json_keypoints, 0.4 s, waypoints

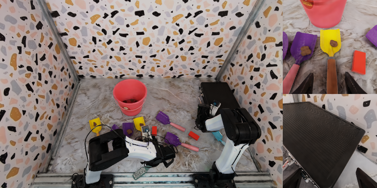R 376 -421 56, 52 -77 -38, -77 -61 19, 92. L 216 44 66, 82 22 -53, 26 -97 -1, 50. Camera -138 67 871, 65 -1 -76, -1 -100 0
{"right": {"points": [313.7, -328.6, 101.3, 419.0, -386.1, 45.1, 333.1, -455.0, 66.9]}, "left": {"points": [117.7, 17.7, 130.0, 224.8, 10.9, 66.1, 206.7, 78.1, 66.5]}}

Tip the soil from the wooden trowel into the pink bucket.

{"right": {"points": [314.5, -328.6, 102.3, 419.7, -386.1, 46.1, 333.7, -455.0, 67.6]}, "left": {"points": [121.4, 16.0, 123.4, 228.8, 8.4, 59.9, 210.5, 76.2, 59.6]}}
